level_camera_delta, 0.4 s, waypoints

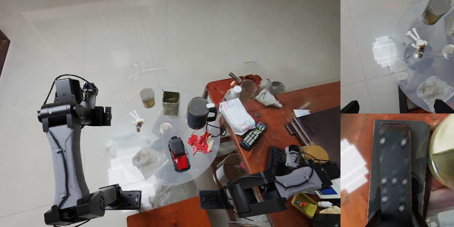R 491 782 155, 13 93 34, 94 -1 -34, 35. L -269 599 315, 1 90 44, 100 -1 1, 92. Camera 898, 2 87 48, 100 -2 0

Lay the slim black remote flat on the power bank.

R498507503502498503489 L500500500
